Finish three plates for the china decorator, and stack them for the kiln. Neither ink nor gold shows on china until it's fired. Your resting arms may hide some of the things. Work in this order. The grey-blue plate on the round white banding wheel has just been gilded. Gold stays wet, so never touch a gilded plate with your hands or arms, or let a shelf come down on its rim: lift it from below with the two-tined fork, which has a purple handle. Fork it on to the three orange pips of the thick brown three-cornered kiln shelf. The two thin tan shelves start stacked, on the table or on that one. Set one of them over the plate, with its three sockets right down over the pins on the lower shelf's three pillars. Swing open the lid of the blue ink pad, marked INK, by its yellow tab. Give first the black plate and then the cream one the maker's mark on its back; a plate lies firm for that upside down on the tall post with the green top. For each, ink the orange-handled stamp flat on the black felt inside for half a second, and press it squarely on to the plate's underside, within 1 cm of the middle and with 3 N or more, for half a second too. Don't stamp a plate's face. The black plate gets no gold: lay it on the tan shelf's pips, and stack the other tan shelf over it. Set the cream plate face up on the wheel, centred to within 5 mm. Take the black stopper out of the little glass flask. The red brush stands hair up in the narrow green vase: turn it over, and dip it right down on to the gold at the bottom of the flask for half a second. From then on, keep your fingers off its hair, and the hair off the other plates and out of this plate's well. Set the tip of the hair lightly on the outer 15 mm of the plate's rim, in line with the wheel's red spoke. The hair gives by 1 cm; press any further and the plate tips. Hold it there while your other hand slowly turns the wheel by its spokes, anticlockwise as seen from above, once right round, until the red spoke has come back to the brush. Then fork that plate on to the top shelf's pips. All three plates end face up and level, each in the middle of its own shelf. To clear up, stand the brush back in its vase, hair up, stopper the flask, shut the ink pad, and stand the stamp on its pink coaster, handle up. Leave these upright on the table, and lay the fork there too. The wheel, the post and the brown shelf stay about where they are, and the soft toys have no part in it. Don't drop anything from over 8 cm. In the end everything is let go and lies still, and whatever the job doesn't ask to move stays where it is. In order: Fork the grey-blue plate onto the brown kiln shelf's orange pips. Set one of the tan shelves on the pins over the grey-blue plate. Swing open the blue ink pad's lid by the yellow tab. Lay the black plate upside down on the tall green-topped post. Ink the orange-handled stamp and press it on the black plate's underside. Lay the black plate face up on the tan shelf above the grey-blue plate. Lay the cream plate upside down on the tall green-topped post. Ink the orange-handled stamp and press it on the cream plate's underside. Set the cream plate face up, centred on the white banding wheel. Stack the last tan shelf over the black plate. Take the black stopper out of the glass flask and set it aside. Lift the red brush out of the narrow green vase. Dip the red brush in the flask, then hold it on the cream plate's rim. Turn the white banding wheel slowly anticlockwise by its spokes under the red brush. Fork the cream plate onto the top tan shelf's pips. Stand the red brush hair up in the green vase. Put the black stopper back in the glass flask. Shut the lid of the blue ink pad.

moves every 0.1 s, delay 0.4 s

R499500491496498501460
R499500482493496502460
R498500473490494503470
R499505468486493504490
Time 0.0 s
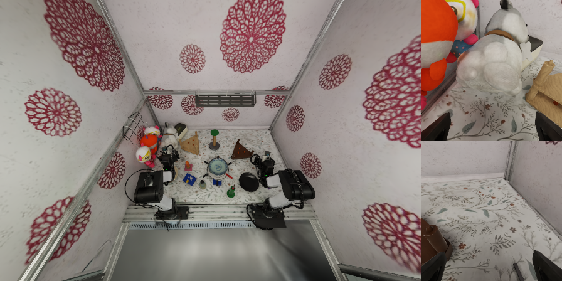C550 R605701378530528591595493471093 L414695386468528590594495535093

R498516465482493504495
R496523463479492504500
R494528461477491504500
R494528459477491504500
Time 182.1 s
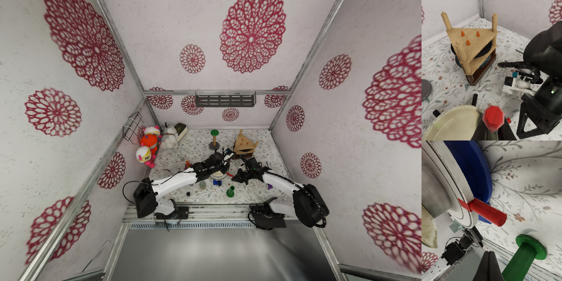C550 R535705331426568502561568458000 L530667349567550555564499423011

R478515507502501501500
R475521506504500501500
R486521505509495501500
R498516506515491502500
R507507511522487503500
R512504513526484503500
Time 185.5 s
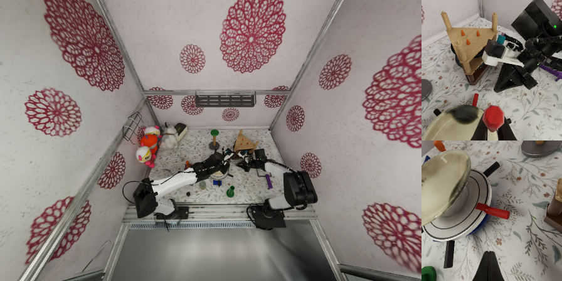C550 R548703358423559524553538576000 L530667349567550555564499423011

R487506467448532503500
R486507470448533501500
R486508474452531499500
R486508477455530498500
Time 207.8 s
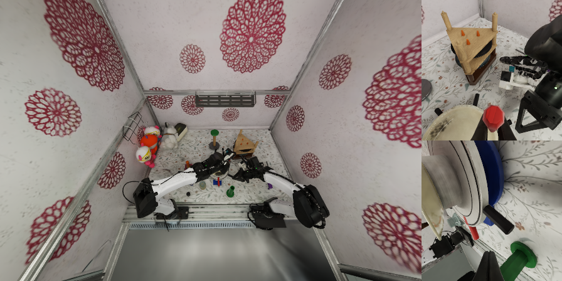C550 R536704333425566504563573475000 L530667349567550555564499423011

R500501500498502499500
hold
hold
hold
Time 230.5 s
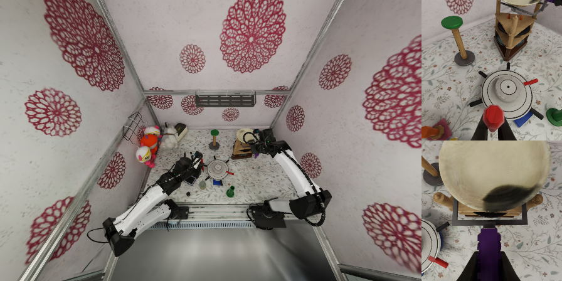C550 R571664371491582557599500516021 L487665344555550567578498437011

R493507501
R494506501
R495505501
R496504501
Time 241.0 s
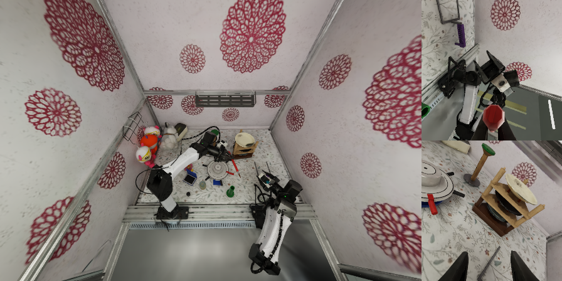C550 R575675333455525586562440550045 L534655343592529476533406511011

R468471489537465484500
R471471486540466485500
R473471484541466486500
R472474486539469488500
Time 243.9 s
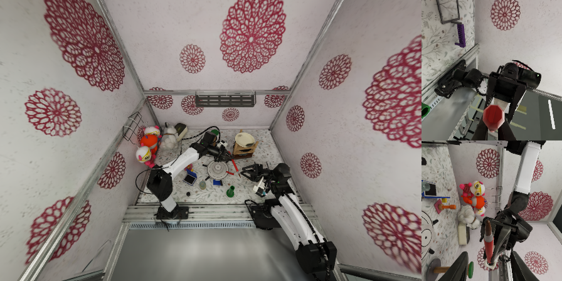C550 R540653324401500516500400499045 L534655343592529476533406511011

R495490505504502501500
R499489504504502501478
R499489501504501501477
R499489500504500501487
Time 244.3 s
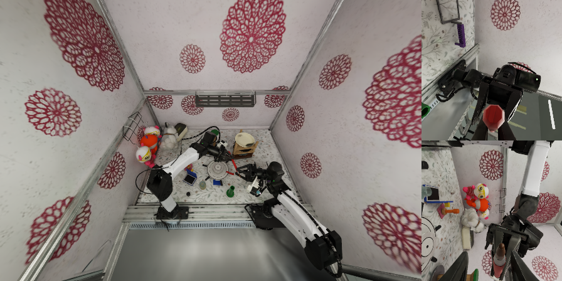C550 R534655325401503515498400502045 L534655343592529476533406511011

R499493500
R500493499
R500493499
R500494499
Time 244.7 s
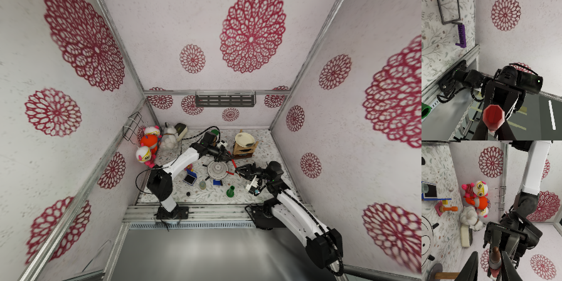C550 R533654327401502517498400501024 L534655343592530476533406510011

R500495499
R500497500501500501477
R500498500501500501477
R500499500501500501488
R500499500501500501488
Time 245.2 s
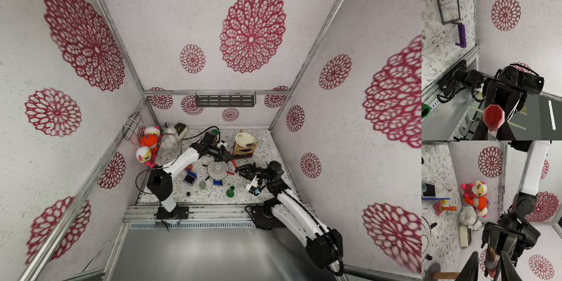C550 R533653327401502517498400500023 L534655343592530476533406510011

R500499500501500501488
hold
hold
hold
hold
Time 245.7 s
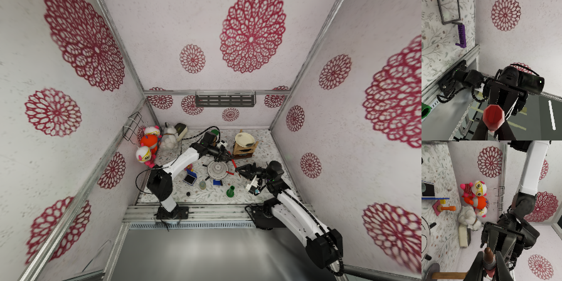C550 R533653327401502517498400500012 L534655343592530476533406511011

hold
hold
hold
L499499500500500500534
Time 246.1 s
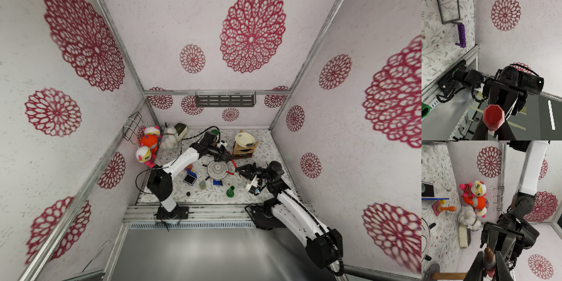C550 R533653327401501517499400500012 L534655343592530476533406511011

L499499499500500500534
L499500500500500500524
R500504500497500499490
R500505500496500498490
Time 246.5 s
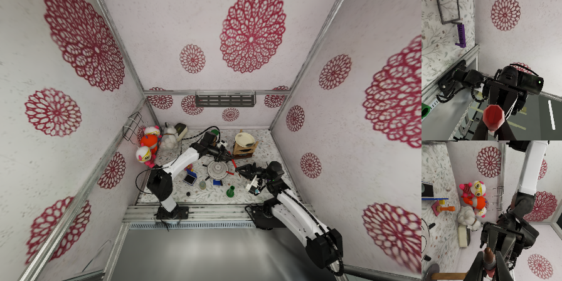C550 R533652327401501517499400499012 L534655343592529476533406511015

R500505500496500498490
R500504500496500499490
hold
L490500501500500501500
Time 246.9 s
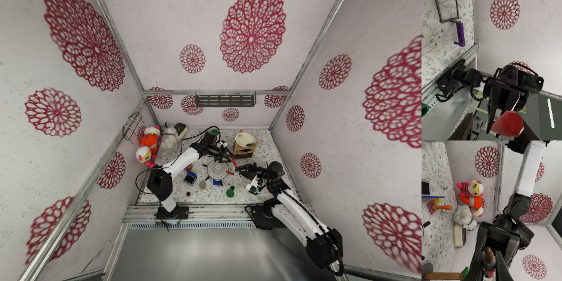C550 R533651327401499517500400495012 L534654343592529475532406511043

L481498501499501501500
L471492503
L463484505499501499500
L458484502503502501500
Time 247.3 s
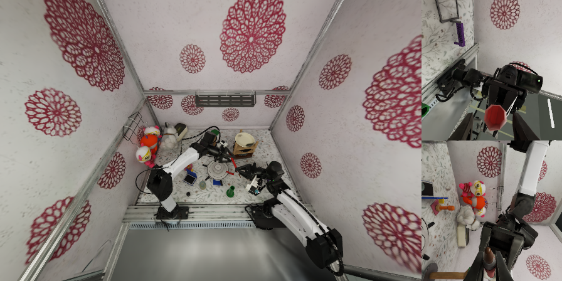C550 R533653327401501517499400498012 L534654343592529475532406511043

R500498500 L454488497505502503500
L451510479513504512500
R500498500 L448532464519505519500
R500500497493501499490 L445549454523507527500
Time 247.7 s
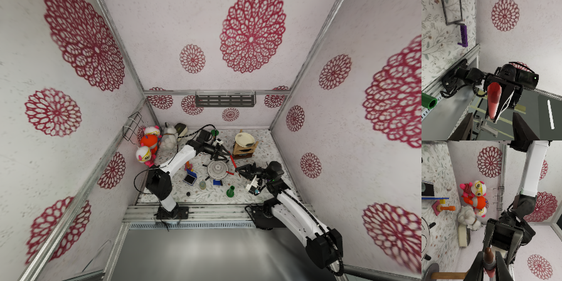C550 R533653327401501517498400499012 L526652346593530476533406511043

R501502495485503498490 L441560453524507532500
R501503491471504497490 L438563460524507534500
R501506490460506495490 L433565465524506536500
R500509490451507494490 L433563469525505536500
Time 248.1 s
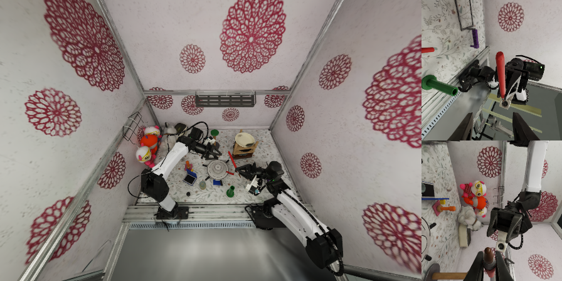C550 R533653327401502517498400500012 L512653343589541481541409496043

R500513491445508492490 L434562470525505536500
R500515489443510492490 L436561470525504536500
R500515487442510491490 L438560471524504536500
R500514485442510491490 L438557470522505536500
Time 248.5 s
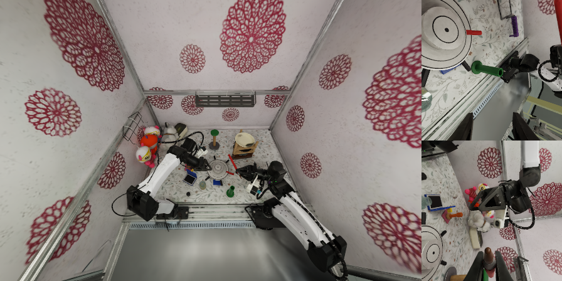C550 R533650323402507518497403523012 L495668330573568491563428471043

R500513486442510490490 L437553471521505536500
R500507486446509491490 L443552477516505532500
R501501485450507492490 L448552481512504530500
R501507485452506493490 L463550490505502523500
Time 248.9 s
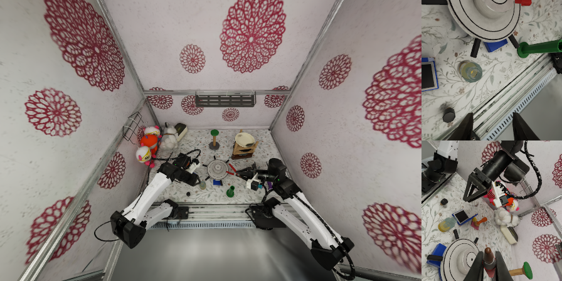C550 R532650319404522517495425566012 L477685318549587508578460452043

R501516484454505494490 L476546496500501517500
R500525488469502496490 L485530500499499511500
R500527492485500499490 L491517502499499507500
R500525494494498500490 L493509502500499505500
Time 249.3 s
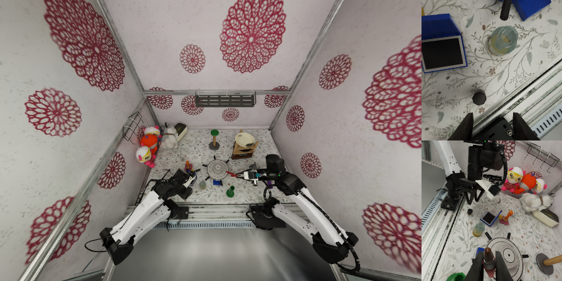C550 R531648316407535510497465594012 L463699310528594522580490441043

R499523495497498500490 L492509500499499505500
R498511497 L491509499499499506500
R498505498501497502490 L491509498499499506500
R498503500 L491509498499499506500
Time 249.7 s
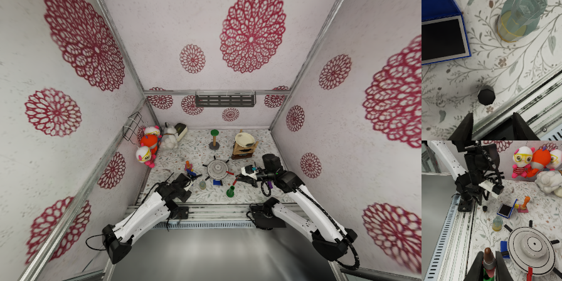C550 R532655314409541504501493600012 L461707309521595521580496440043

R498504499 L492508498498499505500
R499504499 L494505498499499503500
R499505499 L496503498
R499503499 L498501499
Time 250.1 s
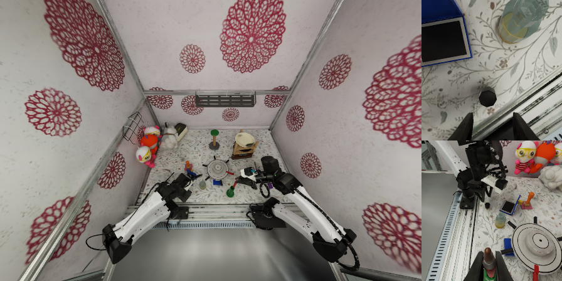C550 R532658313409542503501495600012 L460707309520596522580497440043

R499501499
hold
hold
hold
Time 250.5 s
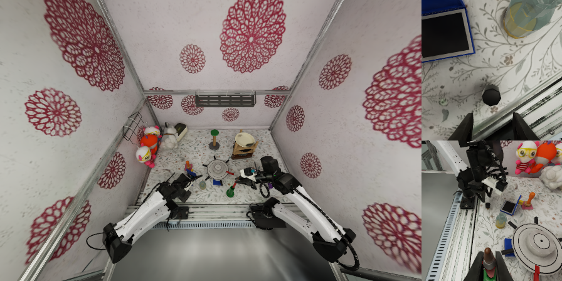C550 R532659313409541502500495600012 L459709309517596521580499440043

hold
hold
R499504502498501499490 L503506503
R498507504496501498490 L506512507502500498500
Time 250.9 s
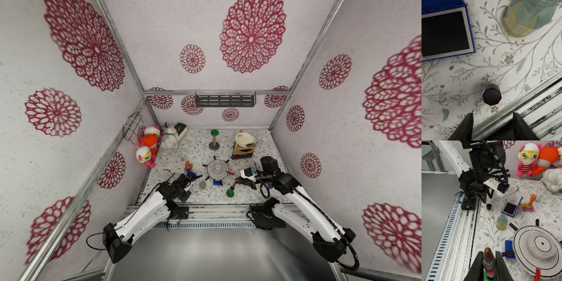C550 R531659312408540501498494600012 L458709309516596521580499440043

R497509505495501497490 L507519509
R497510506494501497490 L507523510
R497510506495501497490 L507522510501499499500
R497509506496501498490 L507521509
R499511503499501500490 L506513507501500499500
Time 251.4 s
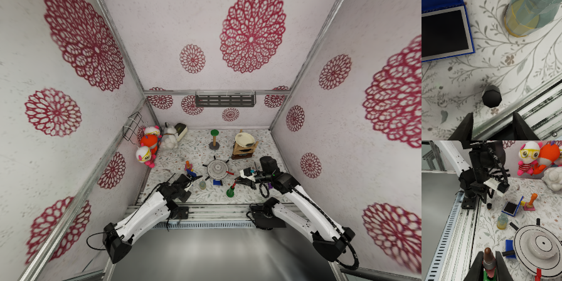C550 R531660313409541500498496600012 L459711309516596521580499440043

R501513501502501501490 L504506505
R502516500503501502490 L504501505501500498493
R501514500504501503490 L503501503501500499493
R500517501504501503490 L503501502
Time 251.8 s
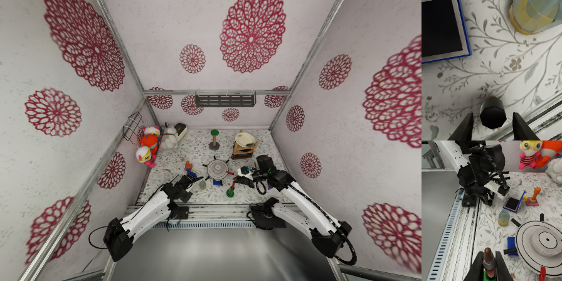C550 R530664315410544498498501600012 L459719310515597520580499441043

R499520502503501502490 L502501501
R499523503 L502501501500499499475
R498523503502501502490 L502501501500499499475
R499523503502501502490 L502501501500500500486
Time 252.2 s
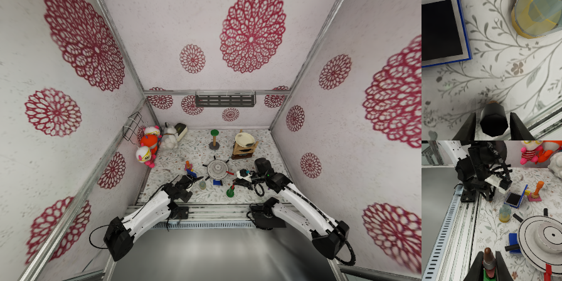C550 R530671314410544498498500600012 L459719311516597521581499441037

R499523502 L501501501500500500487
R499517502 L500497499499500500487
R498512502502501501490 L499492498498500501490
R498506503 L498485497
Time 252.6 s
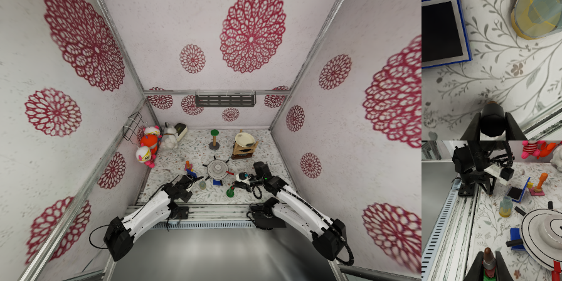C550 R531681314410544498498500600012 L459719311516596521581499441027

R498505502 L498478497
R499503501500501500490 L499464499
R499502501 L499454499500499500490
L512453507502504498490
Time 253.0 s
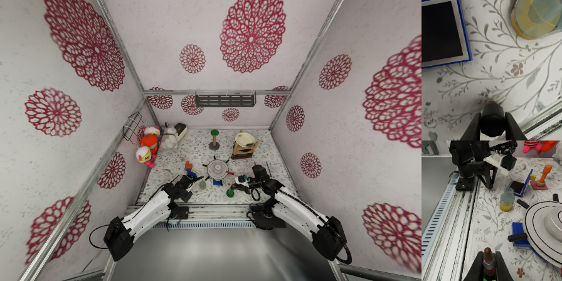C550 R531688314410543498498500600012 L459719311515597520581500441027

L525459514502508497490
R500500500499501500531 L539466521500513499490
R500500500499501500531 L550467528500517499490
R500500500499501500523 L553462531503517497490
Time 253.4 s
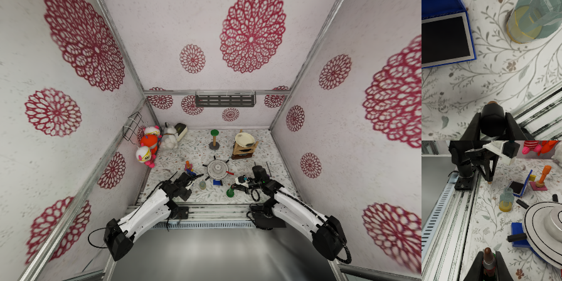C550 R531689314409542499498498600012 L460709312516596521581500441027

L551459530505515495490
R510499495499499499500 L542475524505513494490
R519498491498496498500 L535492519504511495490
R528491489498496500500 L519510509502507497490
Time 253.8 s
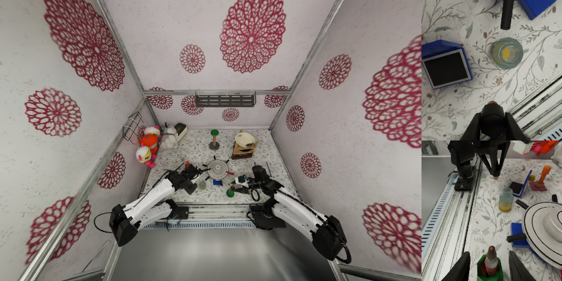C550 R531689314409542499498499600041 L471699319516597517573500432027

R530479488500495503500 L510514502501504497490
R528480488500495502500 L504513499501503497490
R526487488499494499500 L503511498501502498490
R530490495494505496518 L504504499501502497490
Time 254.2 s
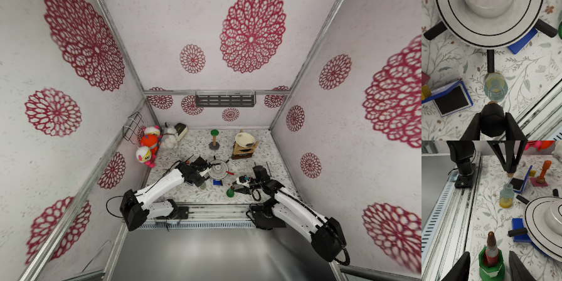C550 R534690314410544499500501600041 L483694327521596519565501424027

R535488503490515494518 L504499500501502497490
R541487514487530491510 L504497499
R545491521483540488500 L503496499
R548495524480546486500 L503496499
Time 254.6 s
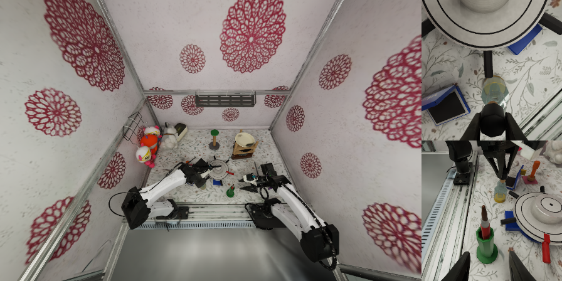C550 R544686317411546502502500600045 L483700327521596518564501423027

R550497526477549487500 L502497498
R554495528477551487500 L502497498
R558494531478553487500 L502497499
R559490531482553486500 L501497499
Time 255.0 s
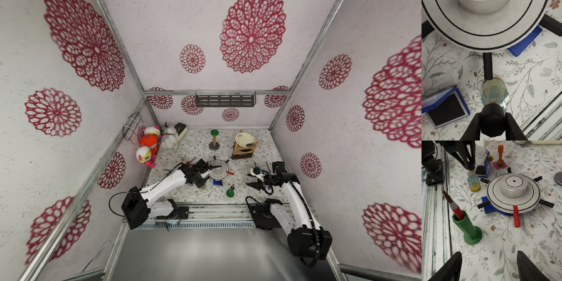C550 R557682325420554527535505594059 L484700327521596518564501423027

R560489530484553486500
R560491529485552486500
R559491528486552486500
R554492525488547487500
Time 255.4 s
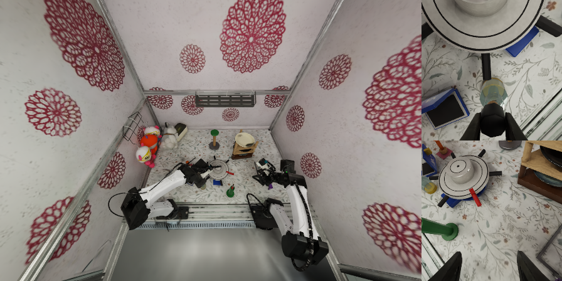C550 R572680333447570548575513564059 L484700327523596518563500422027

R550491523490542488500
R538490517493531490500
R527490512496522492500
R516491505499513495500
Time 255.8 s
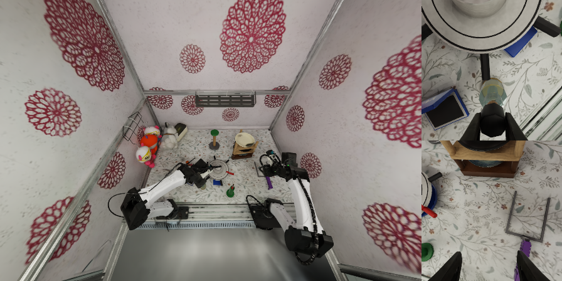C550 R588678342481583552598509520059 L484699327523596518563499422027

R510492501500507496500
R507494500500504497500
R505494500500502498500
R504494500
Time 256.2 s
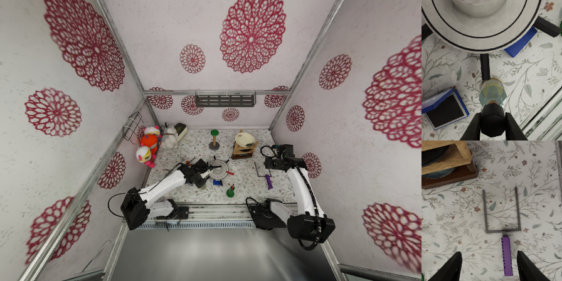C550 R598678348502589546600502491059 L484699327523596518563499422027

R504494500
R504495500
R503498499
R502500498
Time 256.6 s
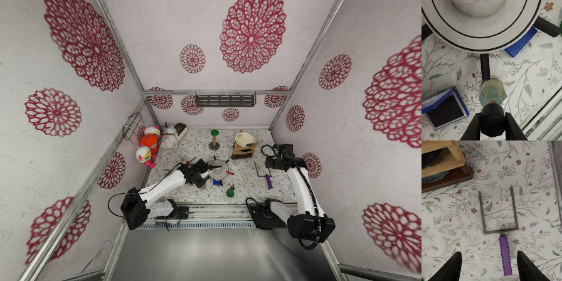C550 R599677348505589546599501487059 L484699327523596518563499422027

hold
hold
hold
hold
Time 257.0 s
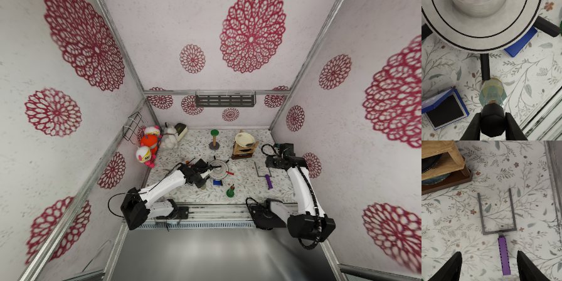C550 R599676348506588547599501487059 L484699327523596518563499422027

hold
L500503500499500501490
L500506500498500503490
L500509500497500504490
L499512500496499504490
L500508500498499503490
L500505501
L500503501
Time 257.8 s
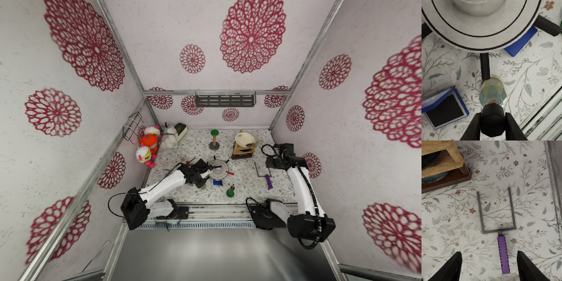C550 R599676348506589546599500487059 L484700326523596517563499422027

L500503501
L500503501
L500503501
L500503501
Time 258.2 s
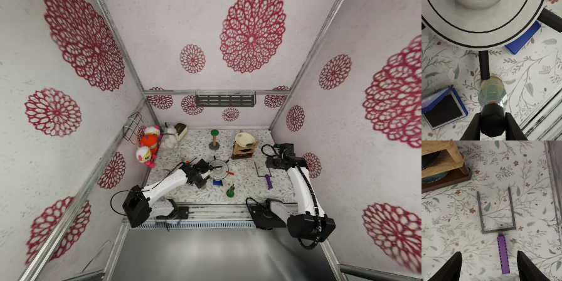C550 R599676348506589546599500487059 L484702326521597515563499422027

L501502500
L501501500
hold
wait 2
L500502501499500501490
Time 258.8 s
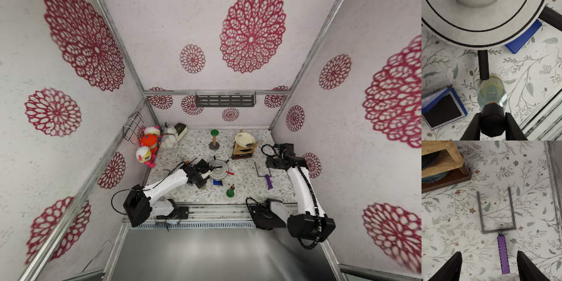C550 R599676348506589546599500487059 L484702326520597514563499422027

L500504500
L500505500498500502490
L500504500
L499503500
hold
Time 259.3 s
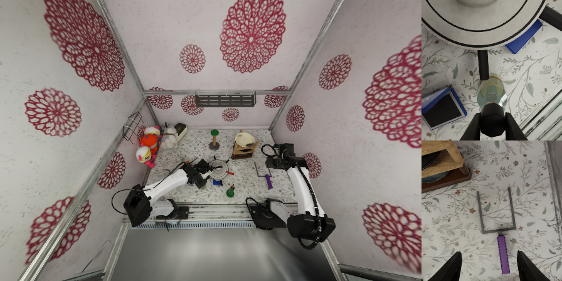C550 R599676348506589546599500487059 L484703326519597514563499422027

hold
hold
L499502500499501501524
L499502500499501501524
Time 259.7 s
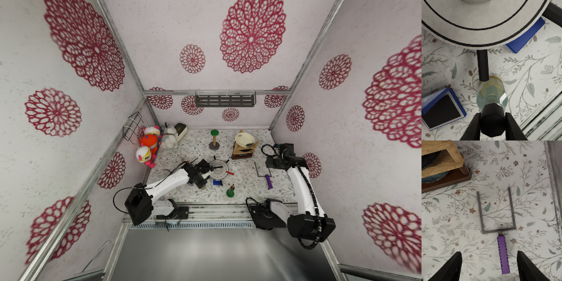C550 R599676348506589546599500487059 L484704326518597513563499422027

L500501500499501500517
hold
hold
hold
hold
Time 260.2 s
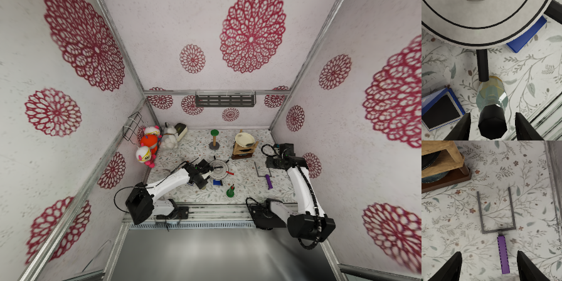C550 R599676348506589546599500487059 L484705326517598512563499422049

hold
L496490497
L493482494
L490467490502500497500
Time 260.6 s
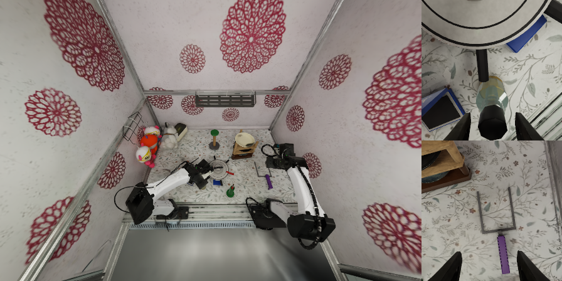C550 R599676348506589546599500487059 L484705326517598512563499422049

L489456488504500494500
L487455491501499497500
L486459494497497501500
L484485511492490506460
